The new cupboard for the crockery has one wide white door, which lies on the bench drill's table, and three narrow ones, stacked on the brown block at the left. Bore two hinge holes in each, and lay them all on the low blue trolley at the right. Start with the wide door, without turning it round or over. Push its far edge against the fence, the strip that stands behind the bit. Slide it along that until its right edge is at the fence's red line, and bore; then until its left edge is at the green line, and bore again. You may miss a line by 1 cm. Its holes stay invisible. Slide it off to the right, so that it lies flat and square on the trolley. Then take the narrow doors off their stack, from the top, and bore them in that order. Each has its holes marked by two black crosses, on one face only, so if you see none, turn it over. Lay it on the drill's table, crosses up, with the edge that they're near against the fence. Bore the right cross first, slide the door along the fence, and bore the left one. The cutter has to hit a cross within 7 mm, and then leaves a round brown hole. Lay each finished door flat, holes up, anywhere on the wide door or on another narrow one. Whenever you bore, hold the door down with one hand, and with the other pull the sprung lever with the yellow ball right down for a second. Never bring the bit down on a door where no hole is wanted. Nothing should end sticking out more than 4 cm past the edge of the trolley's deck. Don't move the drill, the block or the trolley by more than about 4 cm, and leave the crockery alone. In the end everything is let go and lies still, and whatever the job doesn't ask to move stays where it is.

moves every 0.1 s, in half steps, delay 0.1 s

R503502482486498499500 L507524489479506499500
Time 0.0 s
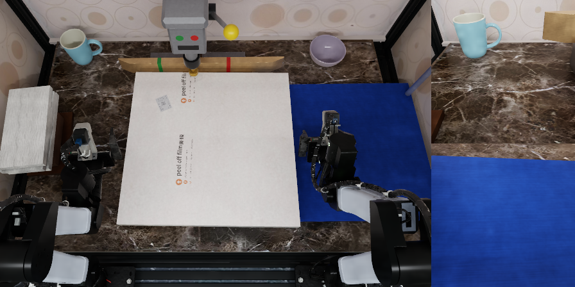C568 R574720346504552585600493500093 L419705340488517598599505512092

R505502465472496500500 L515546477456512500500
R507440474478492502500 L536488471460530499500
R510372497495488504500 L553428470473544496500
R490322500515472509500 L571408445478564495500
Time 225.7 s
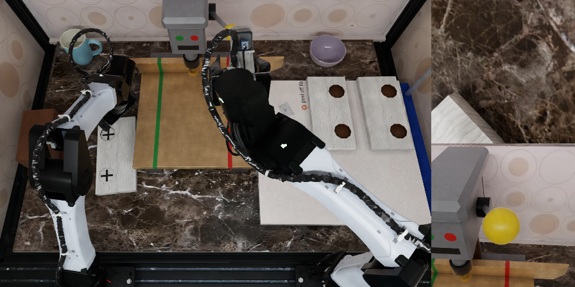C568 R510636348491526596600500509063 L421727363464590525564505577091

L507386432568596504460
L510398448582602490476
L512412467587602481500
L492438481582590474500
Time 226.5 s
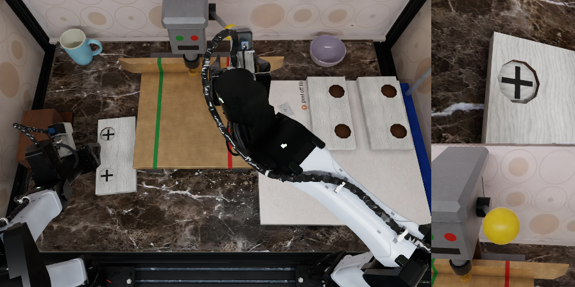C568 R510636348491526596600500509063 L413720334515564576592464512051

L507470515526524497500
L508468517520516502500
L504472515515510503500
L499478511511506504500
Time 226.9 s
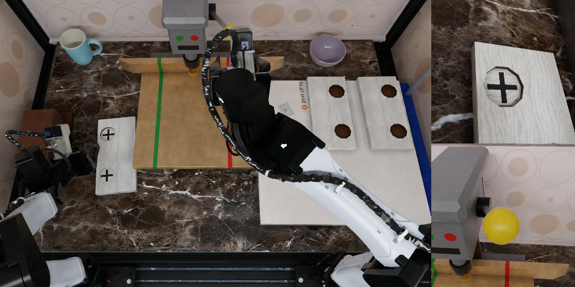C568 R510636348491526596600500509063 L413719334526556579591459499051

L496482511508502504500
L495484509507500502500
L493486508
L493488508
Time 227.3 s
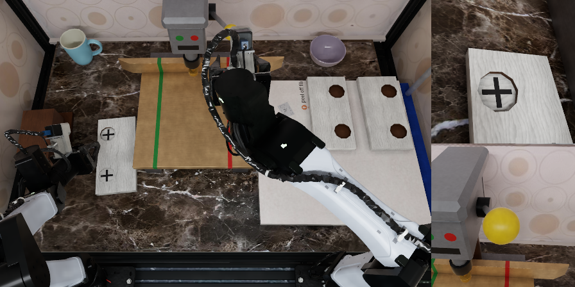C568 R510636348491526596600500509063 L414717335527554580592460496051

L494492505
L497492505
L497494505
L498494504
L498494504
L497496503
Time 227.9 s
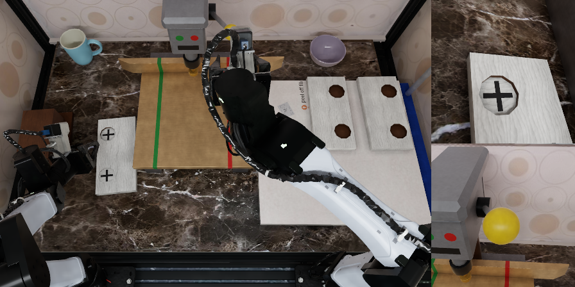C568 R510636348491526596600500509063 L413717335526553581592460496051

L498496501
hold
hold
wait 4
L501502514508498504500
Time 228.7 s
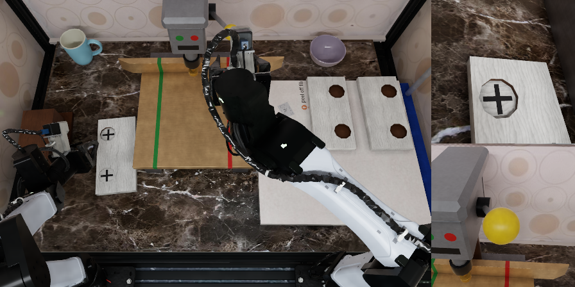C568 R510636348491526596600500509063 L413716336526552581592461495051

L504502527519496508500
L508544519511498504500
L512592498497498500500
L509604482487496497500
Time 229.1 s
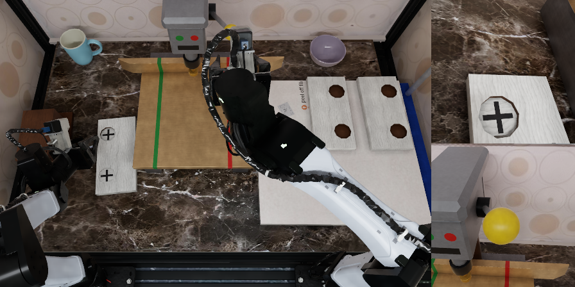C568 R510636348491526596600500509063 L413717339525548584592463493051

L509586480487496497500
L507548489
L503534495
L504526492
